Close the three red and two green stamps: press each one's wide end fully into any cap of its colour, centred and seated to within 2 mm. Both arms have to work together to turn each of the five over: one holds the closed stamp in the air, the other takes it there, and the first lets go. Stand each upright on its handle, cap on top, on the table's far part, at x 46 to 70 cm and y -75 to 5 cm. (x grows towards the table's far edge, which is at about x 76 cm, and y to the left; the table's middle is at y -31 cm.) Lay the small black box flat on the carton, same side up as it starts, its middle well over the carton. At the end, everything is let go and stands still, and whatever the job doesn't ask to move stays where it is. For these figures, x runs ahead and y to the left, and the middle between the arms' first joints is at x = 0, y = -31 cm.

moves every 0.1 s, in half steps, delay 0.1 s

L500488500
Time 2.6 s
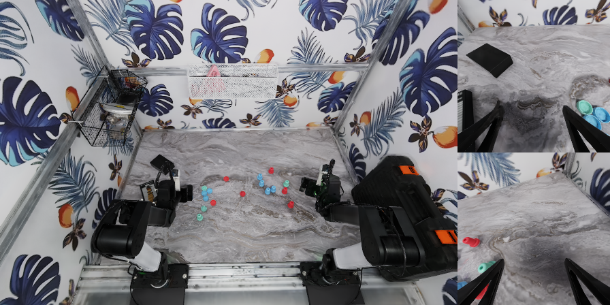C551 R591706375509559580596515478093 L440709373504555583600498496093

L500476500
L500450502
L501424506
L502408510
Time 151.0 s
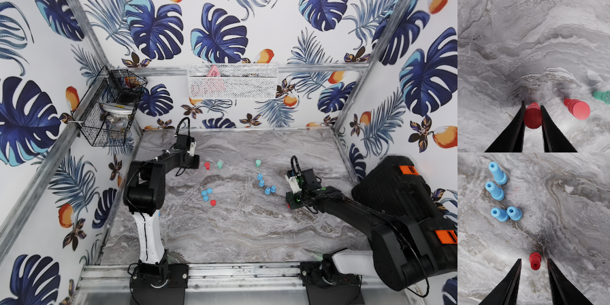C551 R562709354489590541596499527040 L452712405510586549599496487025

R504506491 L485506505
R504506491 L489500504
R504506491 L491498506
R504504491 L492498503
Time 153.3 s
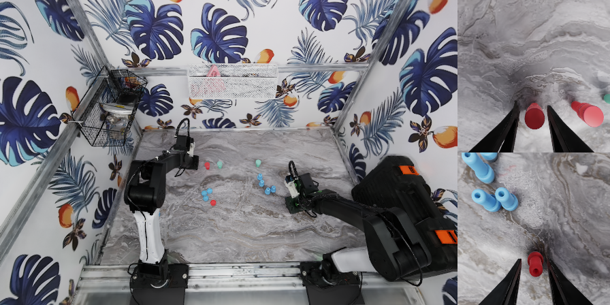C551 R563717351491593537596498528040 L450714406507587550599498489045

R497500515507500505470 L500446498
R496498513507500503470 L500416498
R498496511505502503484 L500420500
R498496511505502503487 L487414476504500499520
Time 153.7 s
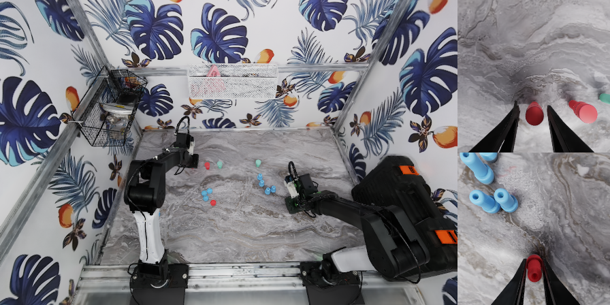C551 R562718352490592538596498528024 L450710406507587548599498489045

R499498508503502504487 L475416452504498499520
R498498509503502504487 L468422439502498500511
R498498509 L466430427502496500500
R498498509 L467442423
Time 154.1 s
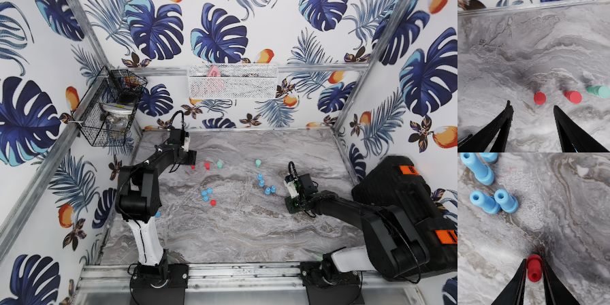C551 R562718352490592538596498528024 L446699402506585552600499491065

R498496509 L466452413500496498500
R498496509 L476462433
R499496508 L476460435502498498500
R500496510 L476458433502498498500
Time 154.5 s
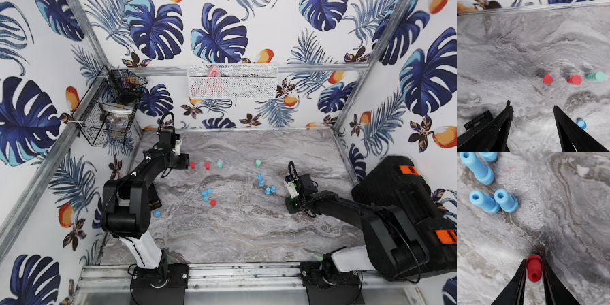C551 R562718352490592538596498528024 L439692392504585553600500494065

R499496508 L469456418502496498500
R498496509 L478460435
R498486509 L480460435
R498476509 L479464431501500496500
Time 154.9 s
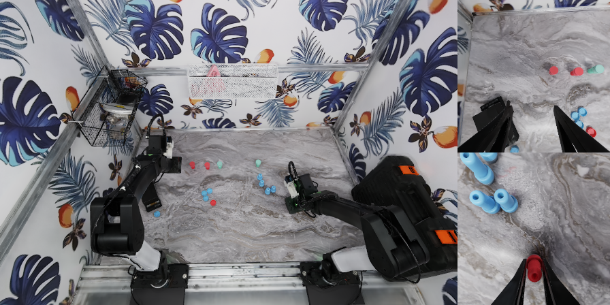C551 R562718352490592538596498528024 L434686384501583555600500498065

R498466509 L472464416499498496500
R481442510505498503490 L475460417501498496500
R464420513505494505490 L480462424503500495500
R458416514505492503490 L488476435501500494500
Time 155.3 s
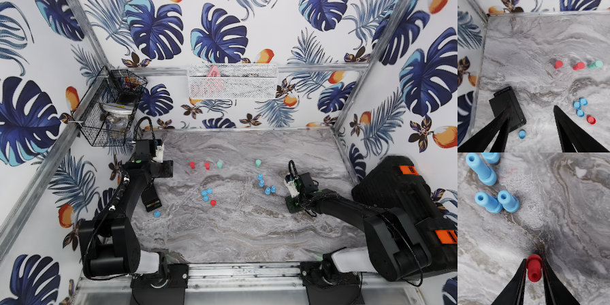C551 R561714352490592538596498530024 L427679374498582558600501502065

R443436509503490504490 L498488447497502494500
R433462500500488502490 L505492460497504494500
R420476498498486502490 L508494466497504494500
R415482503498486502490 L507496472497504494500
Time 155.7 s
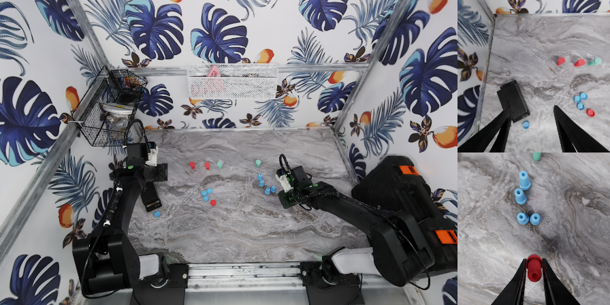C551 R551705353485591538592498539024 L424677369497581558600501504065

R415484512500488502490 L510498478499504494500
R413484514503488504490 L513500481499504496500
R411486514503488504490 L513500483499504496500
R409484515503488504490 L514496485
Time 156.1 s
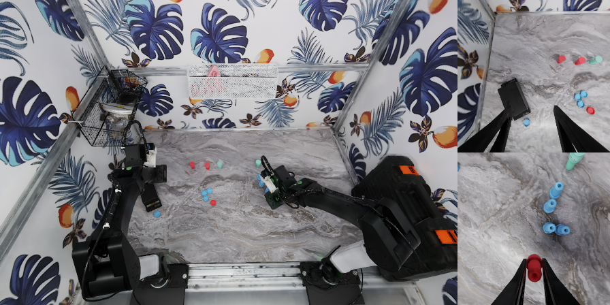C551 R538705352482592535587498549024 L424677367498582558600500504065

R408482517503488506490 L514496487
R406482517503488506490 L514494487
R407484515503488504490 L512494488
R407486513503486504490 L512494488
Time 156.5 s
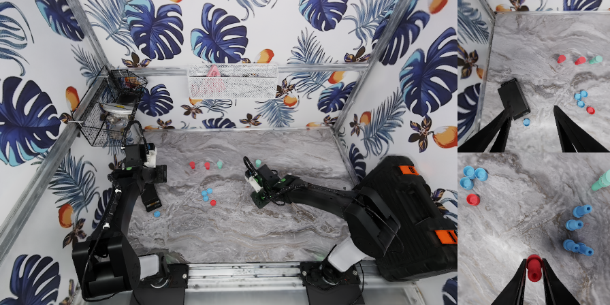C551 R522704352478592533581498559024 L424677367498582557600500504065

R408488511501486504490 L514494487
R410488510501484504490 L514494487
R408488511501484504490 L514496487
R406488509501482504490 L512494488
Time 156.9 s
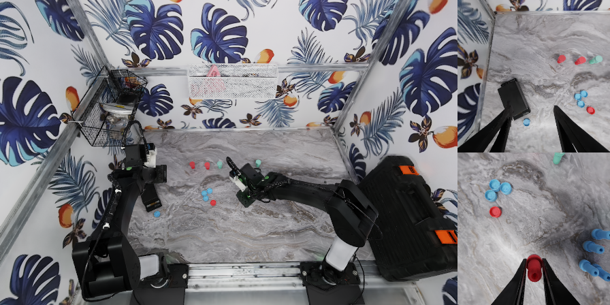C551 R507704353475592531575498566024 L424677367498582557600500504065

R405490505500480502490 L512496488
R405490505500478502490 L514494487
R407492503498478502490 L514494487
R409494503498480502490 L514494487
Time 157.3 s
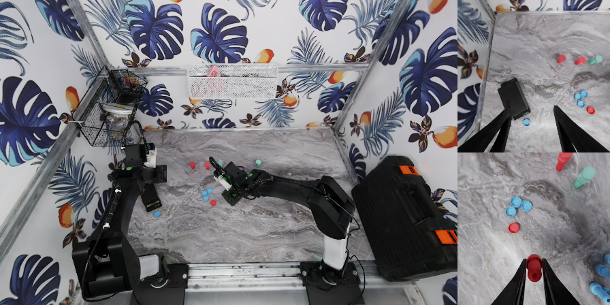C551 R494703354472591530569497573024 L424677367498582557600500504065

R414496499498480502490 L512494488
R436496497498484500490 L512494488
R449502497496488501490 L512496488
R457506498496490501490 L512498490
